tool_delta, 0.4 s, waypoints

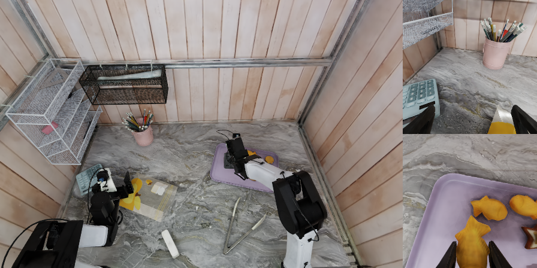R 130 834 540, -2 78 63, 100 3 -1, 38. L -363 779 423, -17 19 97, 98 -5 18, 93. Camera 894, -1 77 64, 100 2 0

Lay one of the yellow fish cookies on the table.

R510499491501504500497 L500500500
